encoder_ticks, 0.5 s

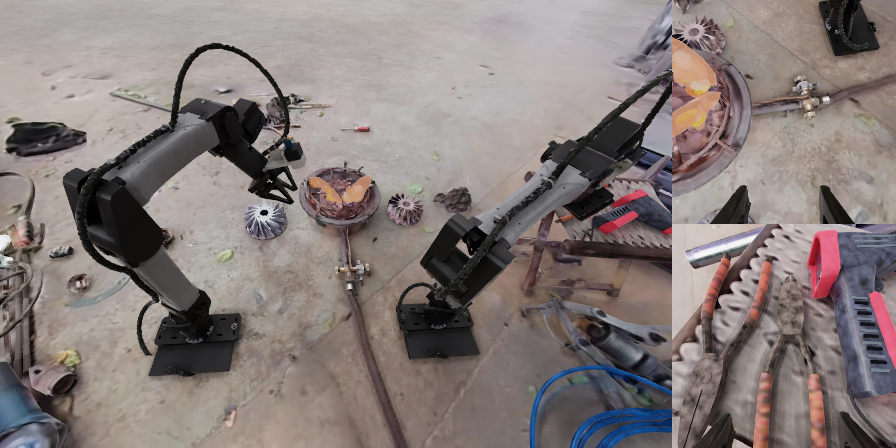R joints -60 61 75 -54 7 11, 132 -580 321, 29 -72 -63, -95 -31 -8, 66. L joints -28 90 93 -78 42 66, 226 64 269, -13 -68 -72, -98 17 2, 45. Camera -256 0 715, 65 -7 -76, -7 -100 3
1367,2739,2906,1433,2124,2171,66,1732,3068,3110,1164,2523,2796,45

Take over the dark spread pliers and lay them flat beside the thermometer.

1394,2769,3148,1192,2144,2190,66,1732,3068,3110,1164,2523,2796,46
